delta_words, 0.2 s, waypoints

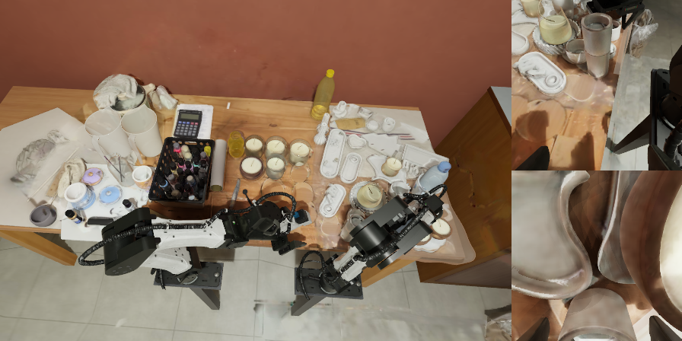R 464 945 321, 11 99 7, 59 -1 -81, 79. L 138 837 302, 83 53 16, 18 0 -98, 77. Camera 968, 1 85 52, 100 -1 0

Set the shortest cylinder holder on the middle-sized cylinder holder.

R left 1 away 2 tipaway 0 open 1 L right 1 tipaway 0 open 1
